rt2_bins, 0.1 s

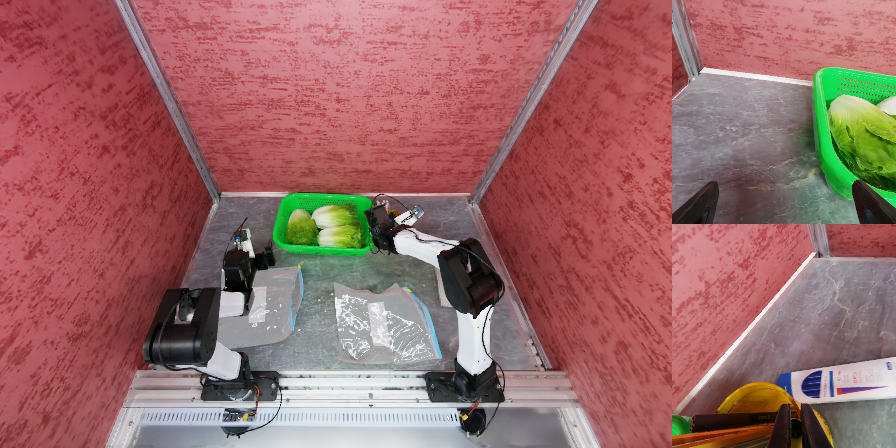R 492 -193 136, 72 -55 -43, -69 -61 -38, 9. L 393 316 124, 95 2 -30, 6 -99 12, 93. Camera -120 49 882, 63 0 -78, 0 -100 1

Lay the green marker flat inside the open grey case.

0 126 125 140 127 131 129 255 128 128 128 128 128 128 0
